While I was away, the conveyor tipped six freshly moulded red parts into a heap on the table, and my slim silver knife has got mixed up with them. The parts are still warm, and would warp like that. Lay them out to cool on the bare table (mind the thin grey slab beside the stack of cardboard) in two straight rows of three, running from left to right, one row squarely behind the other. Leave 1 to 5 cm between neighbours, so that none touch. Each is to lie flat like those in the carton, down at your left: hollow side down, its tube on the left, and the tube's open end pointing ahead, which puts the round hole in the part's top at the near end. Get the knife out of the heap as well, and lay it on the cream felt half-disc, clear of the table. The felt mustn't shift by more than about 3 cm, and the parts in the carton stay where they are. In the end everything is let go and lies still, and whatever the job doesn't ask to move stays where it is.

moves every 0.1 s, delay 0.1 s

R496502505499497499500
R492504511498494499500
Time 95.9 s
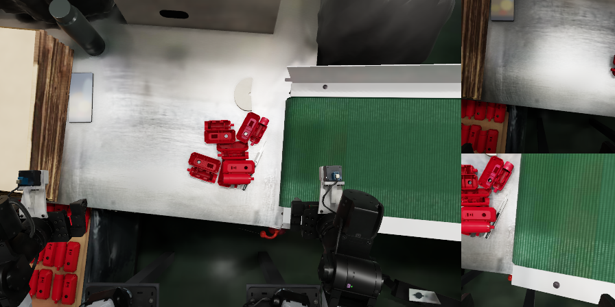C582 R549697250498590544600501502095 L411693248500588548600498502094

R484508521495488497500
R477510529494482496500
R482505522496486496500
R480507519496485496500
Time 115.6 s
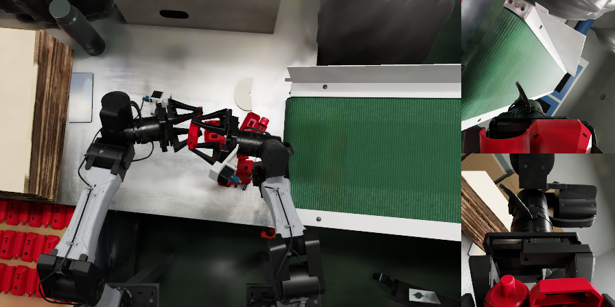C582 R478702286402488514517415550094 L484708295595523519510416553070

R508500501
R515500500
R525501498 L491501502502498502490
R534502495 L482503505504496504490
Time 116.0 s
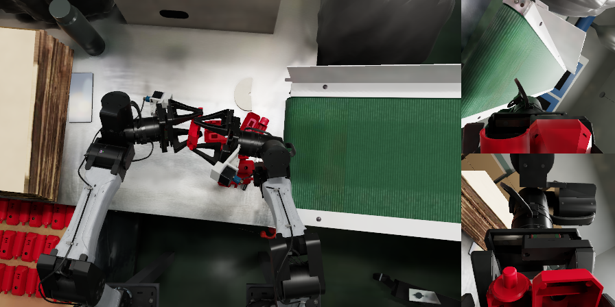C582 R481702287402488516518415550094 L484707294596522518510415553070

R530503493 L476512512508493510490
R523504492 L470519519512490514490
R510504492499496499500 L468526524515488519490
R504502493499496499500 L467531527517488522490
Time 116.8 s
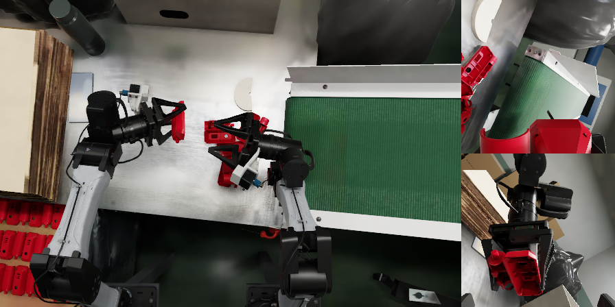C582 R489702285402488515518415549094 L470718302585539535526410535070

R501503500 L456540522513493531490
R501502501 L454539519512494532490
L452539516510496533490
L451539514509497534490
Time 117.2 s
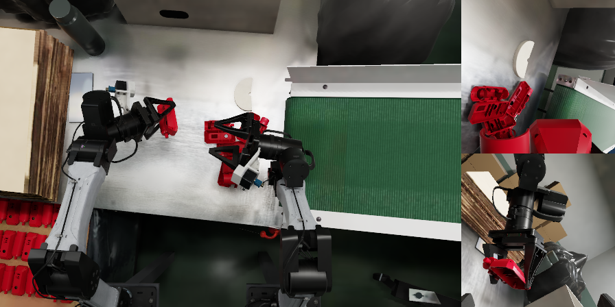C582 R490703285402488514517416551094 L459729307570555545549417525070

L450537511507499534490
L449536508506500535490
L448535505505501535490
L447534503503502535490
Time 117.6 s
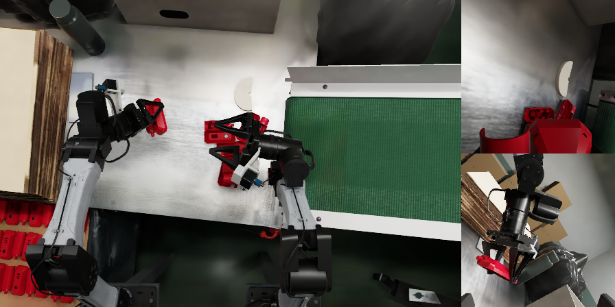C582 R490704285402489514517416551094 L449736309556567549568429520070

L446533500501504535490
L446533497499505535490
L445531494498506535490
L445529492497507534490
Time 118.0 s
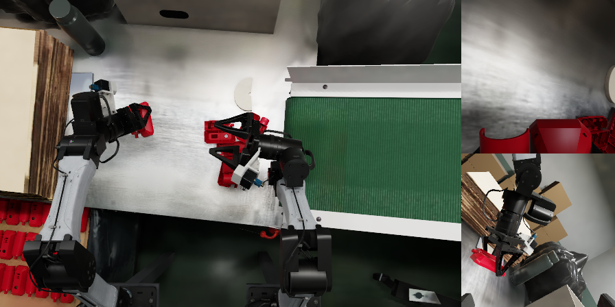C582 R490704285402489514517416551094 L437744309538579549585450514070

L446526490495508534490
L446526488493509534490
L446524486492510533490
L446523484491510532490
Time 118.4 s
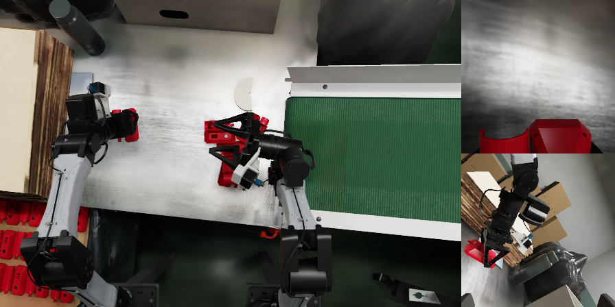C582 R490703285402488514517416551094 L425750306520587545597475507070

L452527486491509528490
L460531489491507523490
L469532491492505519490
L477530492493503514490
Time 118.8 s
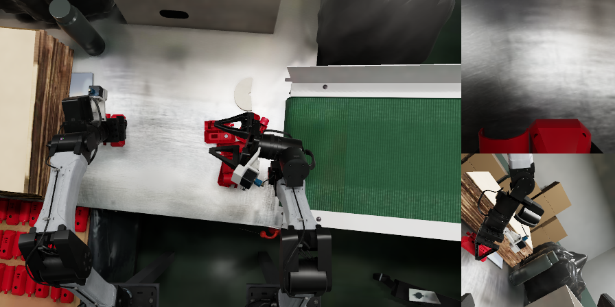C582 R490703285402488514517416551094 L415757304505592538600496497070

L481526494495501511490
L484523496497500508490
L485522496497499507490
L485519496497498507490
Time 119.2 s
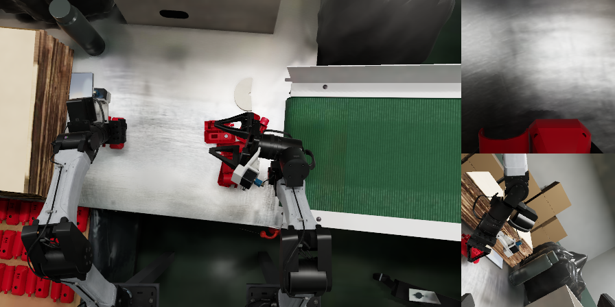C582 R490703285402488514517416551094 L414761304503593537600499495070

L485518496497498507490
L486517495497498507490
L486519495497498506490
L486519494496498506490
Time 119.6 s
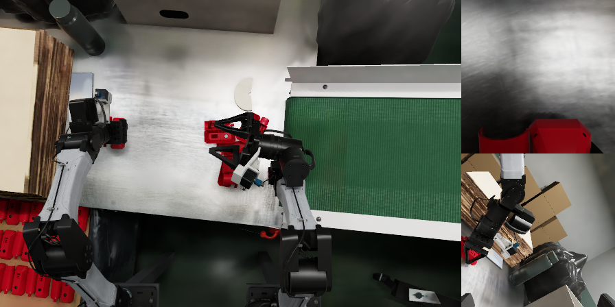C582 R490703285402488514517416551094 L413764304502593537600500495070

L486517494496498506490
L487514494496498506490
L487511493497498506490
L486511493497498506490
